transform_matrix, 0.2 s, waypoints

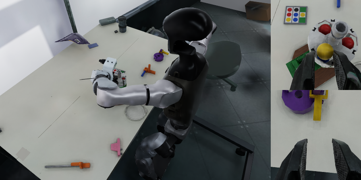R 178 -446 98, 57 7 -82, 11 -99 0, 27. L 307 37 179, 14 -70 -70, -98 -20 0, 19. Camera -109 506 825, 34 -54 -77, -84 -53 0
right matrix: 0.817 0.111 0.566 0.178 0.089 -0.994 0.066 -0.446 0.570 -0.003 -0.822 0.098; gripper: 0.027
left matrix: 0.139 -0.981 0.138 0.307 -0.689 -0.196 -0.698 0.037 0.711 0.002 -0.703 0.179; gripper: 0.019

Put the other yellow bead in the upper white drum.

right matrix: 0.821 0.095 0.563 0.186 0.077 -0.995 0.056 -0.445 0.565 -0.002 -0.825 0.092
left gripper: 0.032
